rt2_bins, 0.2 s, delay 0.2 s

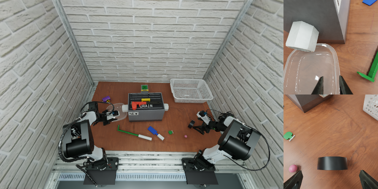R 252 -354 89, 48 56 -68, 76 -65 -1, 94. L 294 263 88, 39 -64 -67, -92 -24 -31, 26. Camera -140 71 865, 65 -1 -76, 0 -100 2

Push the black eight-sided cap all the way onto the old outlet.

0 128 128 128 128 128 128 4 128 128 128 128 128 128 184
